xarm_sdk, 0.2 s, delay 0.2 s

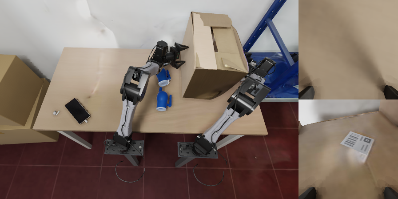R 497 -408 176, 86 49 -18, -29 17 -94, 92. L 519 -130 177, 41 -89 -19, 32 -6 94, 92. Camera -178 43 922, 46 3 -89, 4 -100 -1
right.set_servo_cartesian([496.9, -407.7, 176.2, -100.9, 16.6, -63.6])
right.set_gripper_position(850)
left.set_servo_cartesian([519.2, -129.5, 177.1, 101.6, 15.5, 27.8])
left.set_gripper_position(850)

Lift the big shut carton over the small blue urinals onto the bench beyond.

right.set_servo_cartesian([492.3, -371.9, 179.7, -98.6, 18.2, -54.2])
left.set_servo_cartesian([496.1, -149.3, 174.8, 99.6, 15.6, 25.3])
